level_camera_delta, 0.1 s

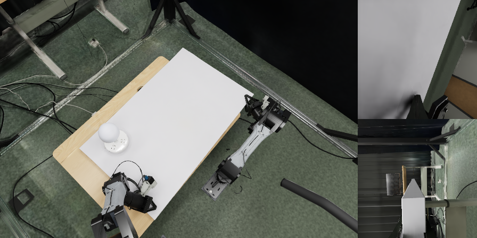R 365 1051 563, -44 5 90, 2 100 -5, 20. L -108 1030 9, 65 72 -22, 70 -69 -19, 0. Camera 1042, 0 92 38, 100 0 0

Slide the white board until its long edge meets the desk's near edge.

R517496498500509499513 L495507495499501502500
